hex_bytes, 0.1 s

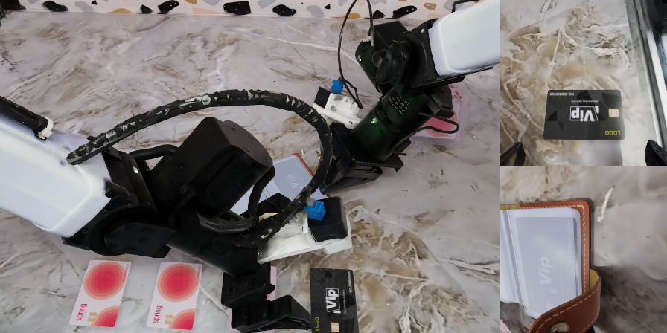R 107 500 413, -50 86 -6, 80 49 36, 0. L 55 469 249, 73 69 -3, -5 1 -100, 90. Camera 517, -1 74 67, 100 1 0

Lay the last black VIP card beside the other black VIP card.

7FA7DB8188027F17E6FFF7A076870A89281278B000
